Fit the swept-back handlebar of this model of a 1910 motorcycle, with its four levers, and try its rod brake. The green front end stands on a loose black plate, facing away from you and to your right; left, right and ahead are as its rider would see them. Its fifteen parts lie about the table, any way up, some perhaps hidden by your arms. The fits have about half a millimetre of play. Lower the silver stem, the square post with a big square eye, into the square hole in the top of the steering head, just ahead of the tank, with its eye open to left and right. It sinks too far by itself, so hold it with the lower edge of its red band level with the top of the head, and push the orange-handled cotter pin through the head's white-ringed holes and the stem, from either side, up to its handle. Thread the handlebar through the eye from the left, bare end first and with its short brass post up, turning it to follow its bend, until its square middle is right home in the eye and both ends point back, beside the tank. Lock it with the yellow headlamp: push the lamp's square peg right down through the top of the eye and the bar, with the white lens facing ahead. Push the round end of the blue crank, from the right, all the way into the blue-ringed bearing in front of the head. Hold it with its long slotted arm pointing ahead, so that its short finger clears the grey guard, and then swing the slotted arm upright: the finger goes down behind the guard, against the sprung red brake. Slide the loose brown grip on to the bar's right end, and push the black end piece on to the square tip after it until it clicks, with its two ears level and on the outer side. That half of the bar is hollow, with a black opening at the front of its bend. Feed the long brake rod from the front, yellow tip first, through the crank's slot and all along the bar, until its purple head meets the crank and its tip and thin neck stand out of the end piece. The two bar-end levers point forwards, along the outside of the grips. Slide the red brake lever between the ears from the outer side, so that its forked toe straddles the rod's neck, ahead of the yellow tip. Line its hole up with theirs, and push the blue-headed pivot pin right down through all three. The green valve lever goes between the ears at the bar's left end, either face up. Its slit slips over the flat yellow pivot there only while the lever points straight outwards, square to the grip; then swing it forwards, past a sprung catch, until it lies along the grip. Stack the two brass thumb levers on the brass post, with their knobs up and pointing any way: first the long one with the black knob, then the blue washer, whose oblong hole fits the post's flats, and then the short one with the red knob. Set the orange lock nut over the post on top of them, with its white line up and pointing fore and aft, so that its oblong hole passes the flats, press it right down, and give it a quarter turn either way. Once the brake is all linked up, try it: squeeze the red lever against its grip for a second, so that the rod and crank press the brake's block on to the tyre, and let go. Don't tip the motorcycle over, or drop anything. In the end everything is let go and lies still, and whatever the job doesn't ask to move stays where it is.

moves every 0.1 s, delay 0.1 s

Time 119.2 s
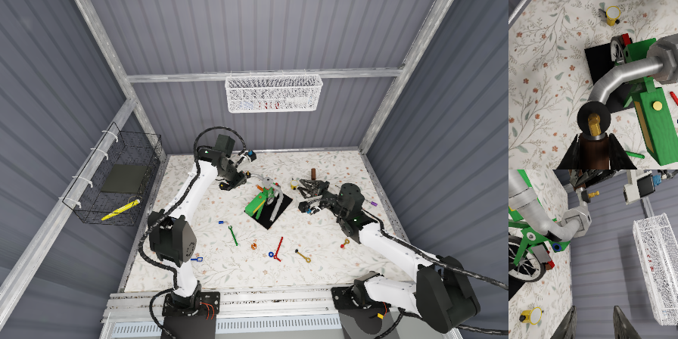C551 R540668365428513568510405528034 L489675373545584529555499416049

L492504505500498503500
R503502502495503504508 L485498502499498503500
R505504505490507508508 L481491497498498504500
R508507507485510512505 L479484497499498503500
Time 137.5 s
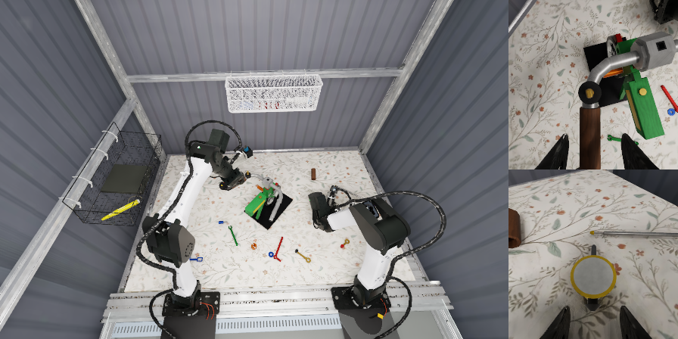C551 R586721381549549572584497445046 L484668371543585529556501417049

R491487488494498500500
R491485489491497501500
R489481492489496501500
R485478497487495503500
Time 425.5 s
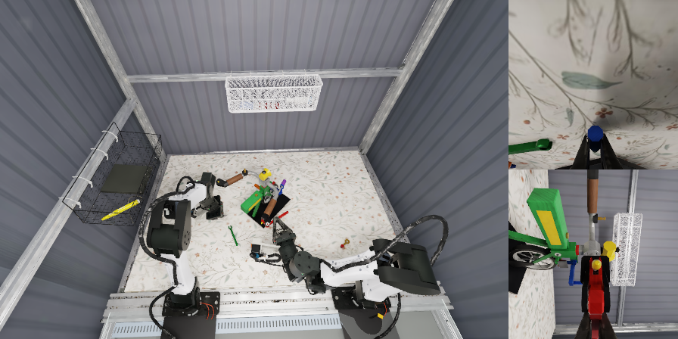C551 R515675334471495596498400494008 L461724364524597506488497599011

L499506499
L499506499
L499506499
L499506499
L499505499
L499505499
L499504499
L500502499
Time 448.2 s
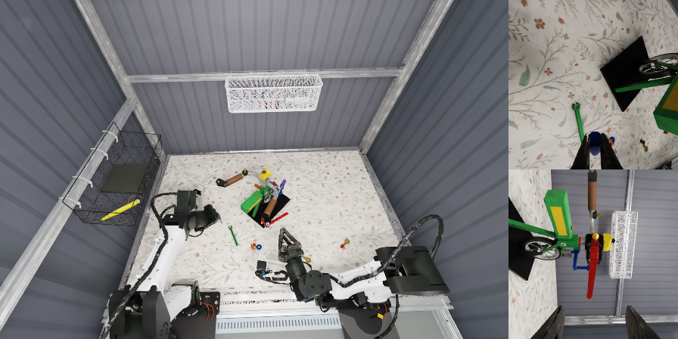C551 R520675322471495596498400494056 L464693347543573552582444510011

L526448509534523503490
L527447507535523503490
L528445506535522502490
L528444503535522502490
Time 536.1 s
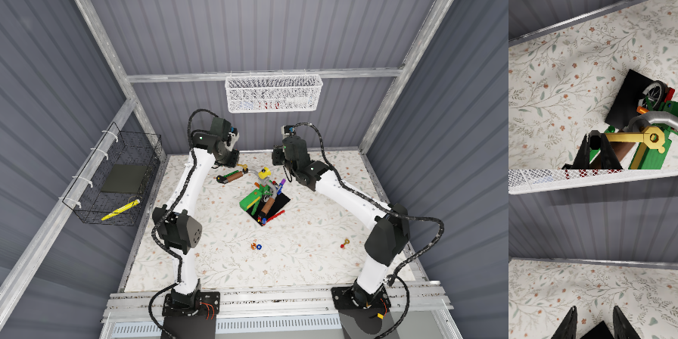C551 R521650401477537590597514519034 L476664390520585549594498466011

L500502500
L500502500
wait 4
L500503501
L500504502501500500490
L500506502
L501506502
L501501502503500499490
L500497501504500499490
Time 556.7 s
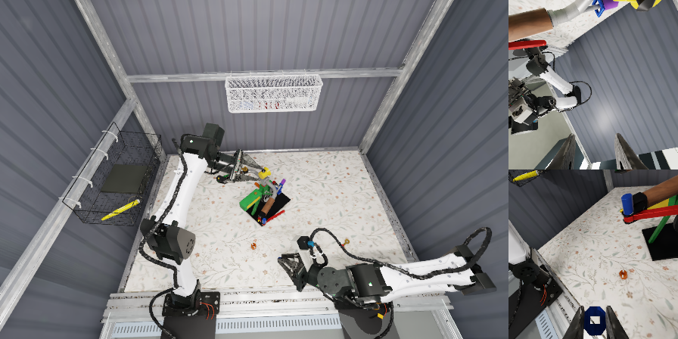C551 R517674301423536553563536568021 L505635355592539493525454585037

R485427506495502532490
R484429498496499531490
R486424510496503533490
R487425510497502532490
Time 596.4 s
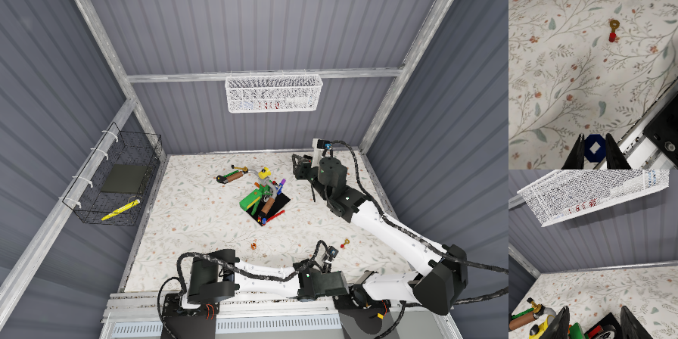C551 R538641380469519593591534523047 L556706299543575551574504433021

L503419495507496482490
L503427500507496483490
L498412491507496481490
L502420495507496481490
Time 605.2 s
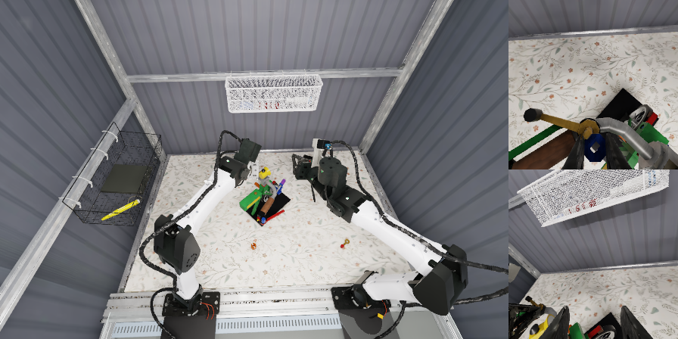C551 R538641380469519593591534523047 L492668384505573568600499493021

L494466509513497498490
L495467508512497497490
L495469508511497498490
L495473507510498498490
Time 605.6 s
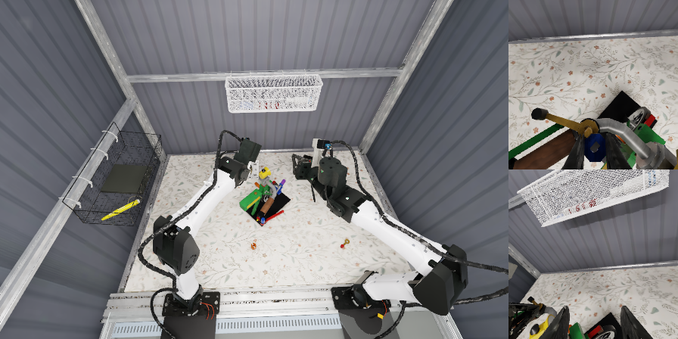C551 R538641380469519593591534523047 L492665385506570571600498494021

L495480507507498499490
L497490505503499499490
L502501500
L505507497497503500490
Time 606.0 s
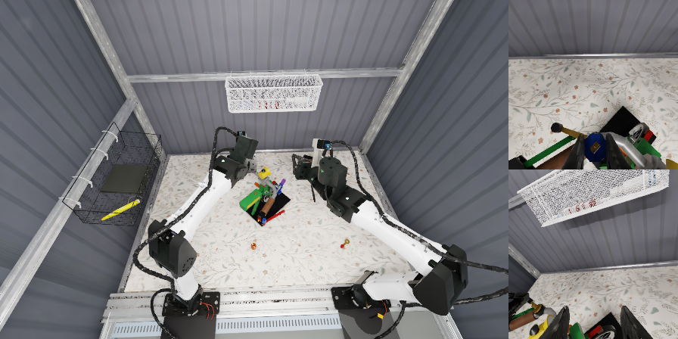C551 R538641380469519593591534523047 L489658388503563578600498498021

L506509497496503500490
L505509497496503500490
L505508497496503500490
L504508497497502500490
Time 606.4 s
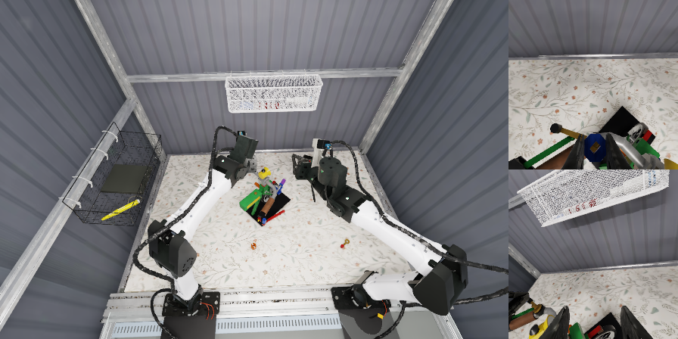C551 R538641380469519593591534523047 L490658387504563577600497497021

L503507498497501501490
L502506499
L500505499
L500505500
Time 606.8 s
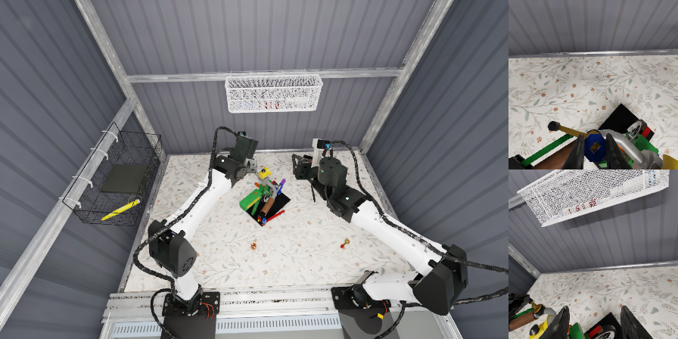C551 R538641380469519593591534523047 L490659387505565576600498496021

L500503501
L500502501
L500502501
hold
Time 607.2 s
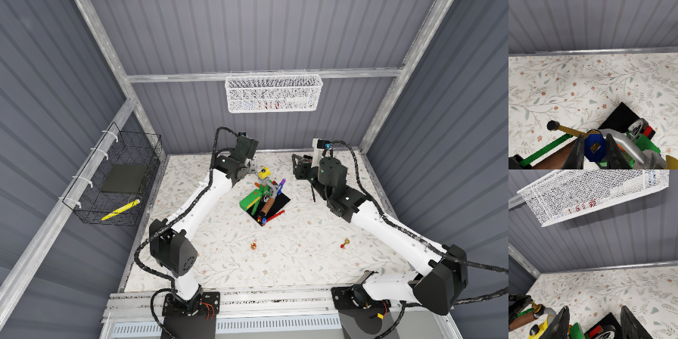C551 R538641380469519593591534523047 L490660387504565575600498496021

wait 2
L499501501
L498502502
L498504502
L498505502
L499507502
L499508502
L499508502
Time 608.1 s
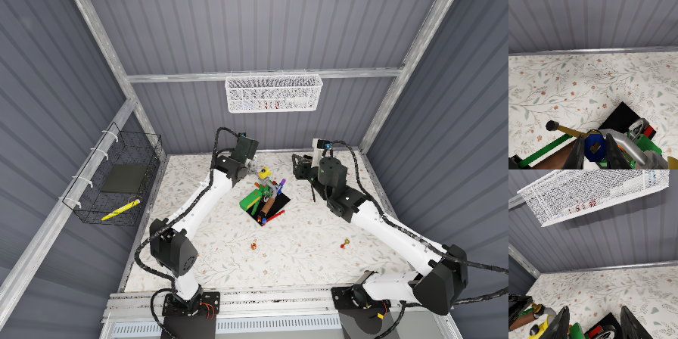C551 R538641380469519593591534523047 L490661387504566575600498496021

L499507502
L500506502
L500506502
L499505502
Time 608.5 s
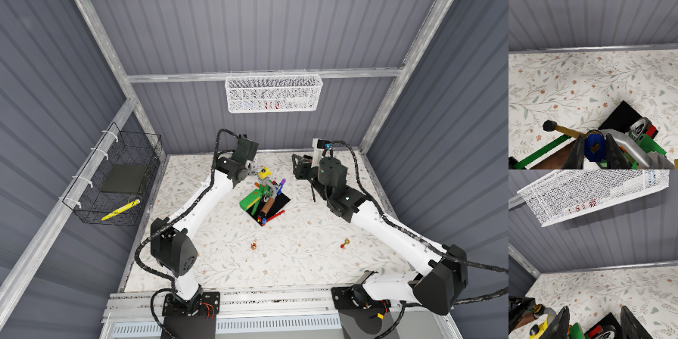C551 R538641380469519593591534523047 L490663387504566575600499496021

L499506501
L499504501
L499502500
hold
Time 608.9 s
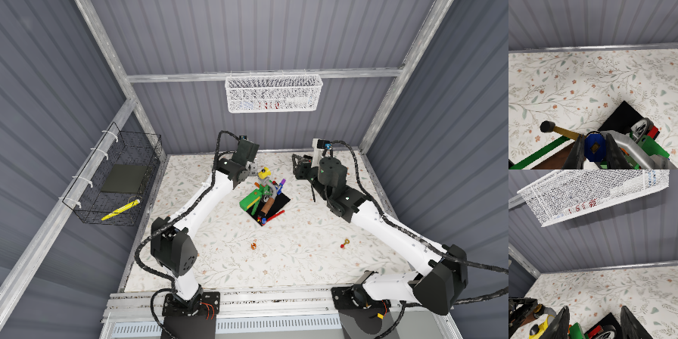C551 R538641380469519593591534523047 L490665387504566575600499496021

hold
hold
hold
L499497500
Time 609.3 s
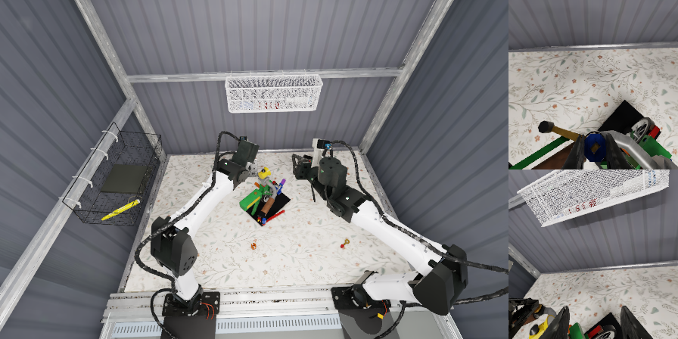C551 R538641380469519593591534523047 L490666387503567574600499496021

L499494500
L499493500
L499493500
L499496499
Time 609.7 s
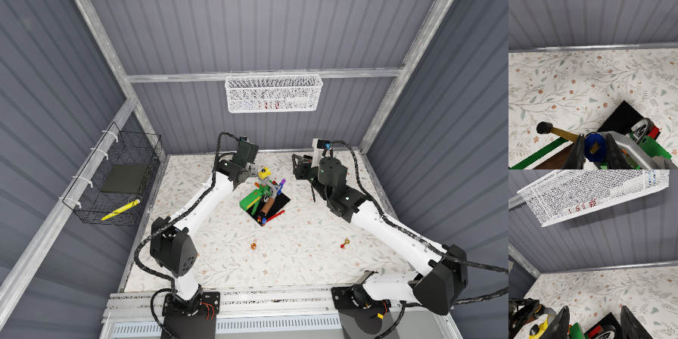C551 R538641380469519593591534523047 L490666387504566575600498496021

L499497500
L499497500
L499497501
hold
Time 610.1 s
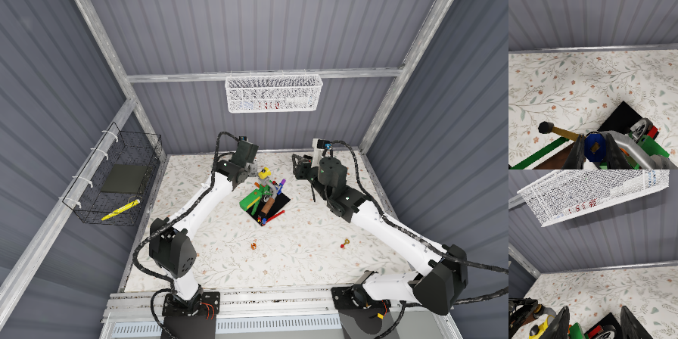C551 R538641380469519593591534523047 L490664387505565576600498496021

L500502501
L500502500
L501503500
L502504501498499501490
L501507500
L501510500497499501490
L501510500497499501490
L501511500
L502512500
L502514500
L501515500497499501490
L501515500497499501490
L501514500
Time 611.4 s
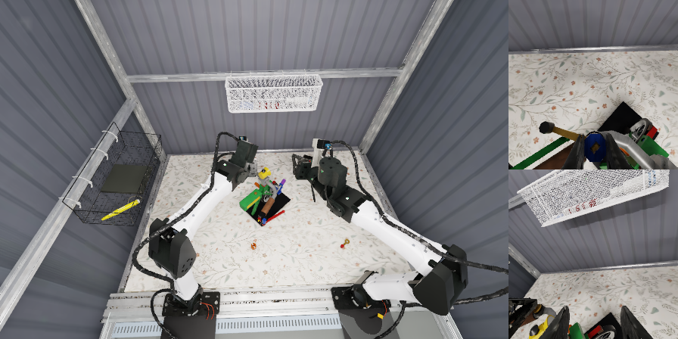C551 R538641380469519593591534523047 L490665387505565576600498496021

L502512500
L502512500
L502512500
L502512500
L501511500
L501510500
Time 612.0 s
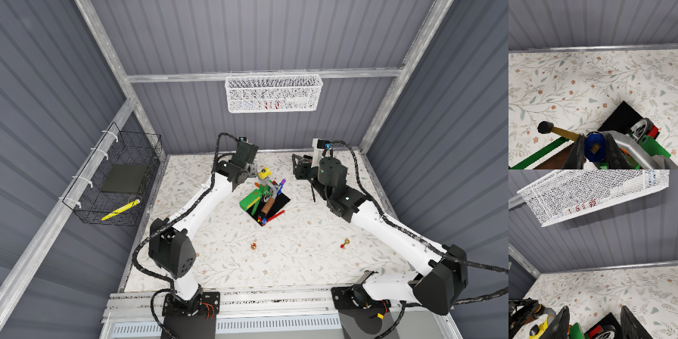C551 R538641380469519593591534523047 L490666387505565575600498496021

L500508501
L500506501
L499503500
hold
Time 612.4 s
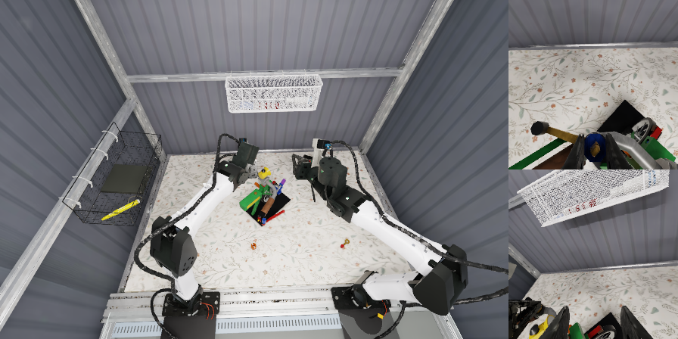C551 R538641380469519593591534523047 L490668388504567575600498497021

hold
hold
L500500499500500501518
L500500500500501501518
L500500500500500501515
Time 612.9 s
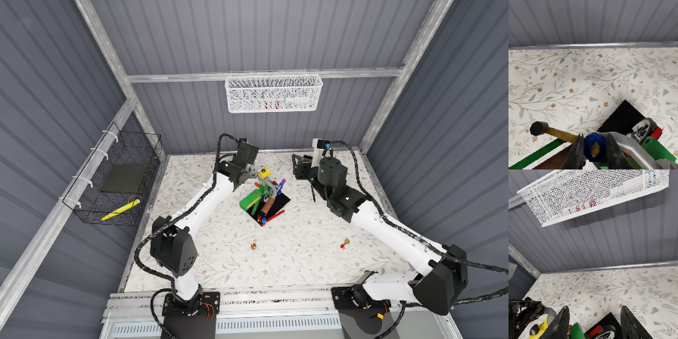C551 R538641380469519593591534523047 L490668388503566575600498497037

hold
L499497494
L499494489498500501500
L501488484499502501500
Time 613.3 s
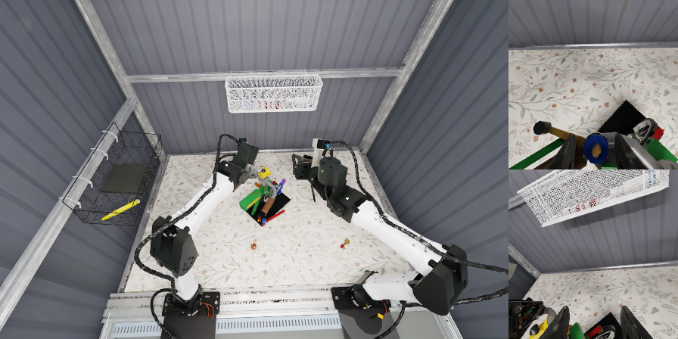C551 R538641380469519593591534523047 L490668387502567574600499497037

L504479480500504499500
L510465480504508497500
L514452480507512494500
L522442478509517492500
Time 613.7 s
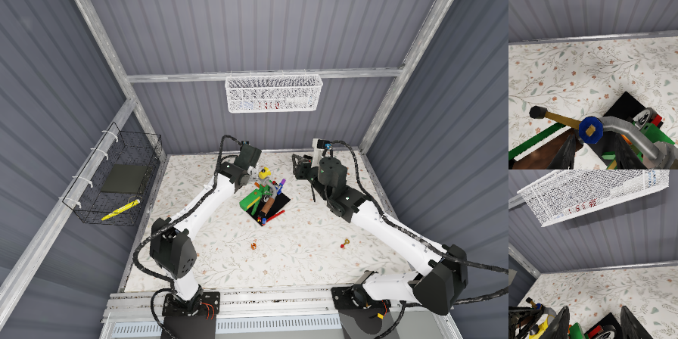C551 R538641380469519593591534523047 L492667382505569572600500493037

L528437476510520490500
L531444470509522491500
L531452466508523491500
L528460465507521492500
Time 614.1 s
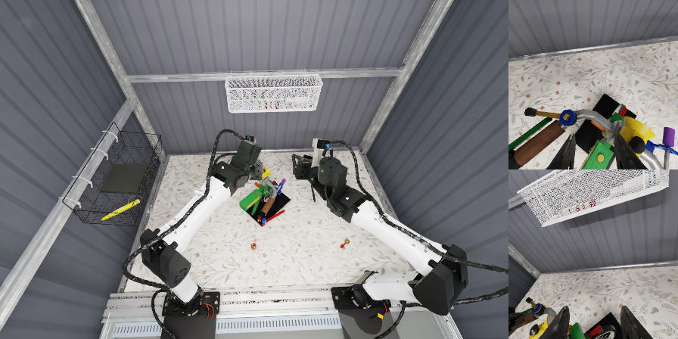C551 R538641380469519593591534523047 L500653376523562575597494476037

L527465463505521493500
L527470459504521493500
L525475459503521494500
L523479455503521494500
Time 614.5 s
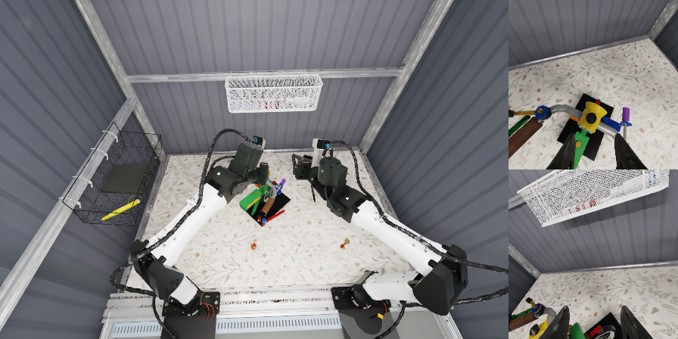C551 R538641380469519593591534523047 L508646366539558572591489459037

L522481453503522494500
L521483453502521494500
L522484453502522494500
L522487453501522494500
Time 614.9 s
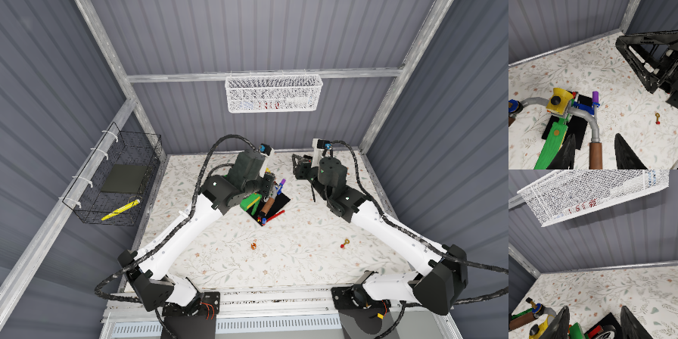C551 R538641380469519593591534523047 L514643353553556563582486444037

L520490455500521495500
L521495455499521496500
L522501455498521496500
L520505457497520497500
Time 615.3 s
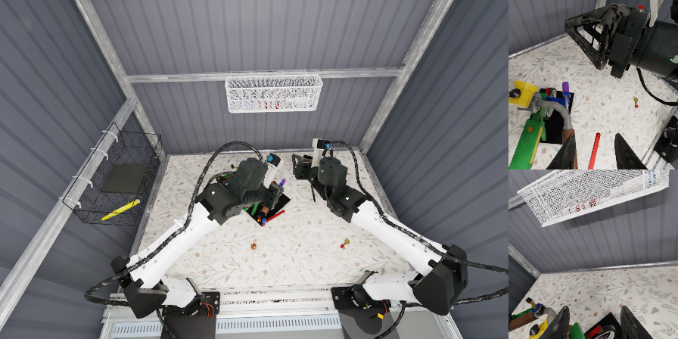C551 R538641380469519593591534523047 L520645340564557551570483431037

L520509460495520498500
L521510462495519498500
L520513463494518498500
L521519463493516500500
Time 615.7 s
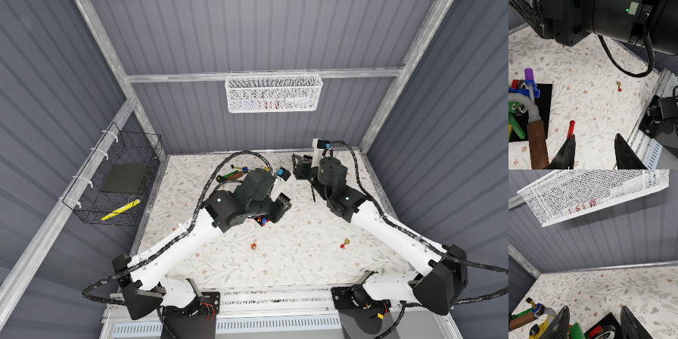C551 R538641380469519593591534523047 L525651330570562536559478422037

L521521466492515500500
L522521469492513500500
L523527472490511500500
L524529474490509501500
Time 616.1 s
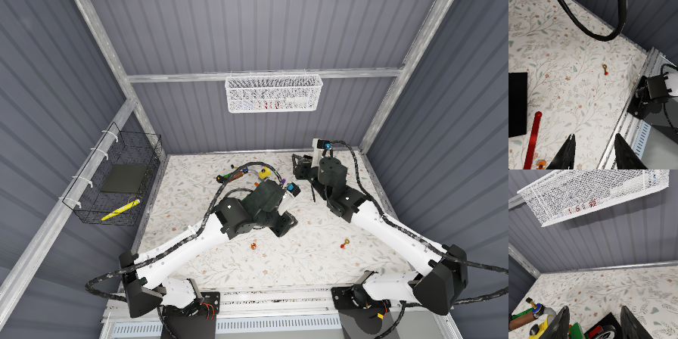C551 R538641380469519593591534523047 L530661321570568523551475418037

L524528476490507500500
L525527478490506500500
L525528479491505500500
L525528480491505500500
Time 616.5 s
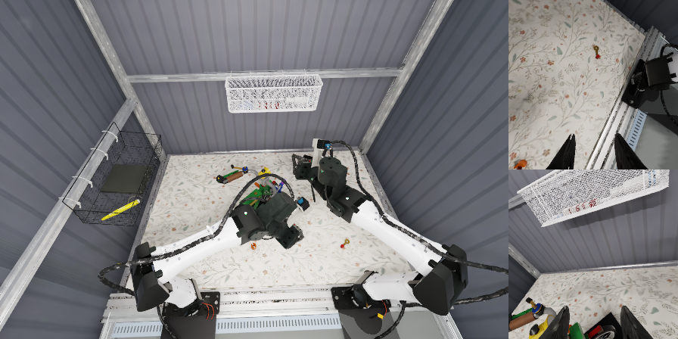C551 R538641380469519593591534523047 L536673314566574513549470418037

L527529481492505500500
L528529483493505500500
L529528483494505500500
L531528484496507499500
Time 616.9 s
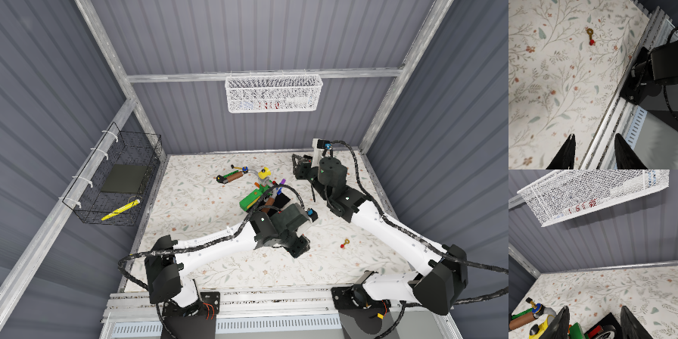C551 R538641380469519593591534523047 L542685309562579505548468418037

L533527486498509498500
L534527487500510498500
L526516490500508497500
L529511495502512495500
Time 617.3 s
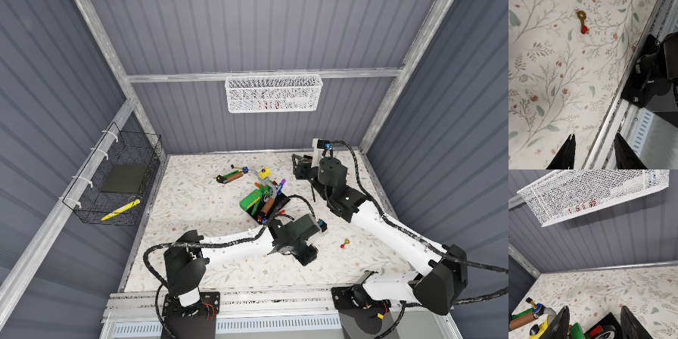C551 R538641380469519593591534523047 L549697306557582500545469416037

L535508500505515493500
L540510502506517492500
L542510507509521491500
L542505513511524489500
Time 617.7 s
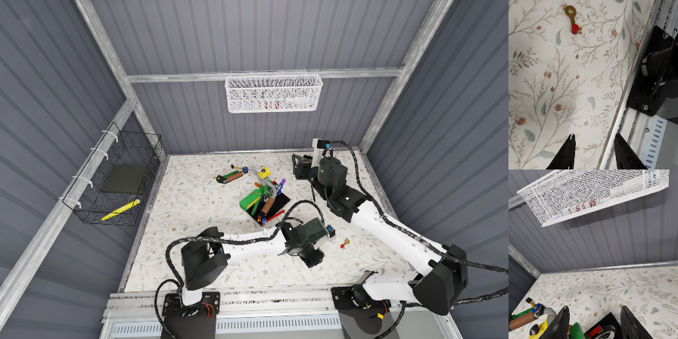C551 R538641380469519593591534523047 L557706307557582497535473411037

L543499519513526486500
L542497523514527484500
L538499526515526485500
L536500525515525485500
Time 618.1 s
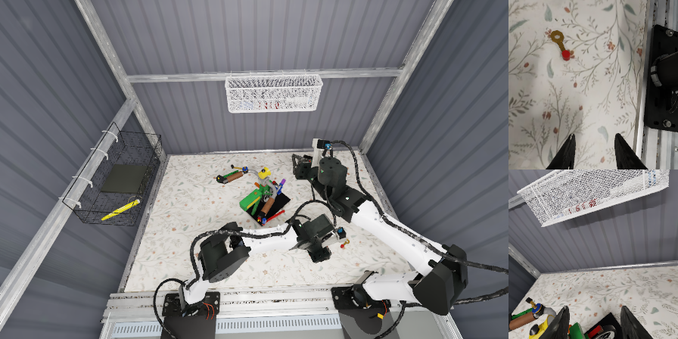C551 R538641380469519593591534523047 L567711315562578494513482403037

L533500522514524486500
L529498519513522486500
L523494513510517488500
L520493511508513489500
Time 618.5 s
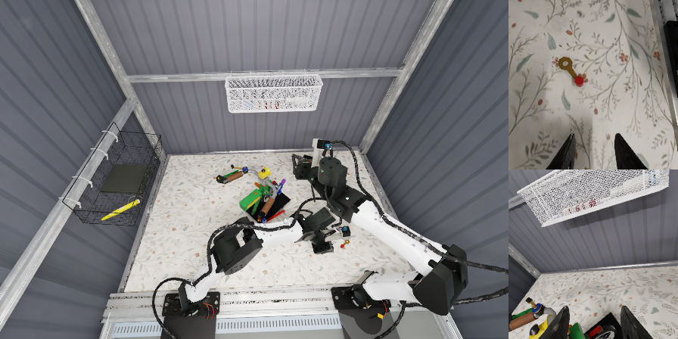C551 R538641380469519593591534523048 L573716322566575492496493400037

L519492509506511490500
L519493509505510491500
L515493508503508492500
L514494505502507493500
